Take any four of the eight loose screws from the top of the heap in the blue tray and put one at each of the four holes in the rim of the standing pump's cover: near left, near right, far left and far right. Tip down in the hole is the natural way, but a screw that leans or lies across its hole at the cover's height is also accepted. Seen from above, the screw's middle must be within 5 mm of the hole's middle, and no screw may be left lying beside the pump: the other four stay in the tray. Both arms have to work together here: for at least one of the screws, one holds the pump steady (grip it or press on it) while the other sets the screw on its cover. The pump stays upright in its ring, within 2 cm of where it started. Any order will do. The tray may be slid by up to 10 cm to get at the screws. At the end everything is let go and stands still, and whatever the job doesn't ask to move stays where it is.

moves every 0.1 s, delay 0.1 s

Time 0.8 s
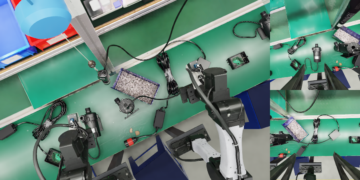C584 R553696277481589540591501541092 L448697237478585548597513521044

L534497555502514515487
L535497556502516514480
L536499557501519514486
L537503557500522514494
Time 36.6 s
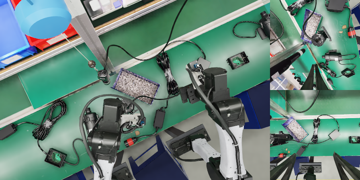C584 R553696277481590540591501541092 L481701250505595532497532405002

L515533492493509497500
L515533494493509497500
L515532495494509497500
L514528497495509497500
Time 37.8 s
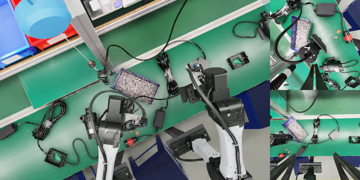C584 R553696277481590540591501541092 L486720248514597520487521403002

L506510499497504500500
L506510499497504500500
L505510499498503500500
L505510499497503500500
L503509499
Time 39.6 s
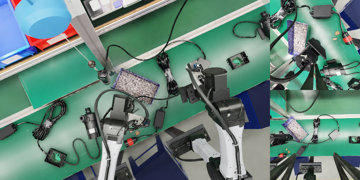C584 R553696277481590540591501541092 L490724248515598516482519403002

hold
L500499502
L500499502
hold
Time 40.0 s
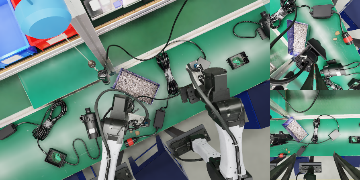C584 R553696277481590540591501541092 L490725248515598516482518403002

hold
hold
hold
L499499501501499500514
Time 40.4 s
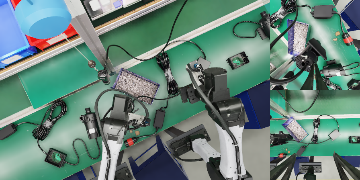C584 R553696277481590540591501541092 L490725248515598516484519403002

L499499501501500500509
L499499500500500501505
hold
hold
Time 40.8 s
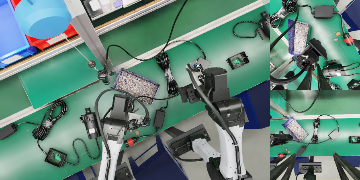C584 R553696277481590540591501541092 L490725248515597517484519403010

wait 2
L499497499
L499494498
L500494499
L500493502
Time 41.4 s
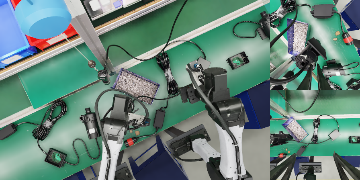C584 R553696277481590540591501541092 L490725248514598516484518403010

L500489502
L500485501
L498483502504499501500
L498482504506498503500
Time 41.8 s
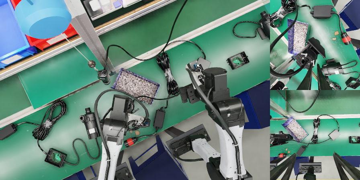C584 R553696277481590540591501541092 L489722247514598516484518403010

L496481505507498504500
L496478507508497504500
L494476510509497505500
L493476512509496505500
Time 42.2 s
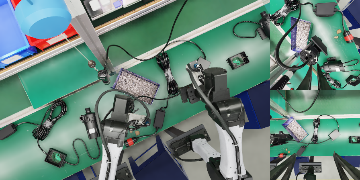C584 R553696277481590540591501541092 L489719249510597521484522404010

L492477519510496506500
L491479524511495507500
L491484537512494507500
L490488549513494508500
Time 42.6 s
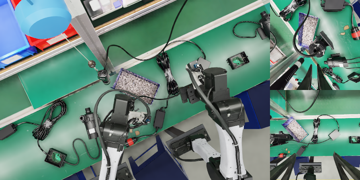C584 R553696277481590540591501541092 L487712255504595531486531406010

L491494563514494506500
L492500569515494505500
R495504497502500501500 L497509568512496502500
R491508494504499502500 L500516564509497499500
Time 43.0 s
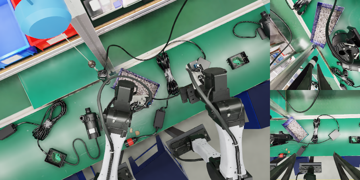C584 R553696277481589541591501541092 L487712275498589545488545411010

R485514488505499503500 L505523555506499495500
R481517483507499504500 L509527548503501492500
R477521480508499505500 L515532535499503487500
R476524478508500506500 L522534528497505483500
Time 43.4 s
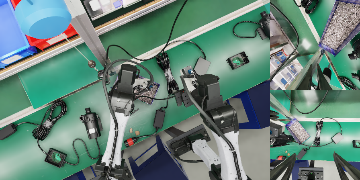C584 R547701275476585547589501545092 L490721292501587549489549413010

R475527478509501506500 L529541513493507479500
R475529478509501506500 L535545505490509476500
R478528479508502505500 L538550491486509475500
R481526482507504505500 L540558481482510474500
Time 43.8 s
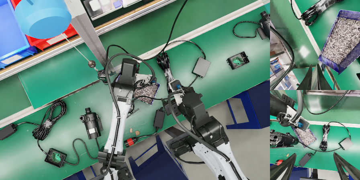C584 R536709267466576555586501551092 L500734296520588543491545411010

R484523486507505504500 L537556475480508476500
R487522488507505504500 L535550475481507478500
R490519490506505504500 L529540480483505482500
R491518491506505503500 L524534484485503484500
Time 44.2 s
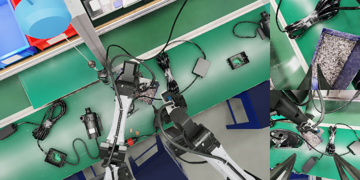C584 R527716261460569561584501554092 L509750289540589523492529405010

R491516492506505503500 L519528489488501488500
R492516493506505503500 L515523491489500491500
R494514494506505503500 L511515494492500494500
R494513495505505503500 L508508496495501495500
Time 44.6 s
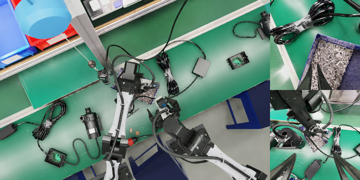C584 R522721258457563565584501555092 L513759286548587513494518402010

R495512495505504502500 L506501500499501496500
R495512495505504502500 L506497502500501496500
R495511495505504502500 L505497502500500497500
R495511495505504502500 L504497502500500497500
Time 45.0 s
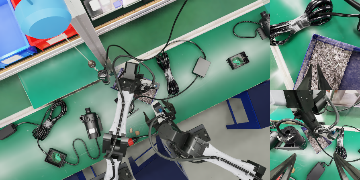C584 R518724255455558567583501555092 L514761285549586510494515401010

R495511496505504502500 L504499501
R496512496505504502500 L503500501
R496513496505503502500
R496513496505503501500
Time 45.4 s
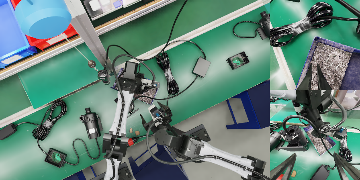C584 R514727252452553570583501556092 L515760286551585511494516401010

R496513495504503501500
R496513495504503501500
R499509498503504501500
R503506501502504500500
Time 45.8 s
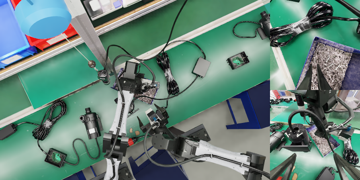C584 R511730250450549571582500557092 L515760286552585510494515401010

R504503502501504500500
R503503502501503500500
R503503501
R503503501
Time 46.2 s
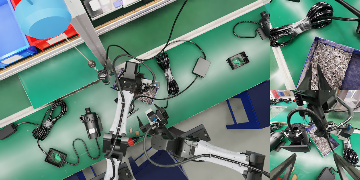C584 R511730250452549573583500556092 L515760286552585510494515401010

R502503500
R501502500
hold
R498503498501500501500 L499500500
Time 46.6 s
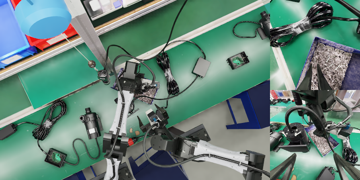C584 R512731250453548574584499554092 L515760286552585510494515401010

R494506496503499501500
R493509494503499501500
R493510494503500500500
R494508495503500500500
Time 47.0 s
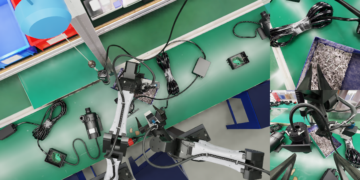C584 R509733249451545574583500555092 L515760286552585510494515401010

R494507496503500501500
R495507496503500501500
R495508496503500500500
R495508496503500500500
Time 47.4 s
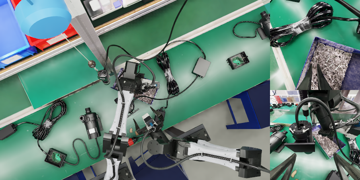C584 R507735247449541575583500556092 L515760286552585510494515401010

R495507496503500500500
R495506496503500500500
R495506497503500500500
R496506497503500500500
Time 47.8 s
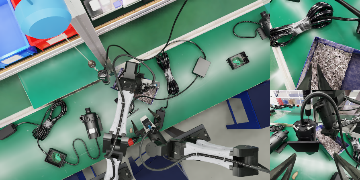C584 R504737245448538576582500557092 L515760286552585510494515401010

R496507497503500499500
R496506497503500499500
R496506498503500499500
R496505498503500499500
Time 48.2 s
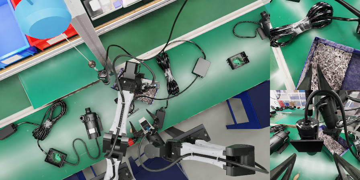C584 R502739244447535577582501557092 L515760286552585510494515401010

R497506498503499498500
R497505498503499498500
R496505499503499498500
R496505499503499498500
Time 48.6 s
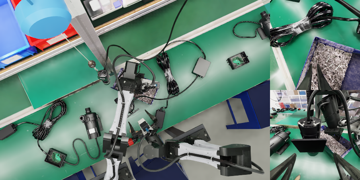C584 R501740244446532578583501556092 L515760286552585510494515401010

R497505499503499497500
R497505499503499497500
R497504500503499498500
R497504501503498497500
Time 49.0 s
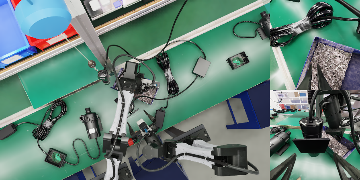C584 R499741243446530578583502556092 L515760286552585510494515401010

R498504501503498497500
R498504501502499497500
R498504502502499496500
R499503502501499497500
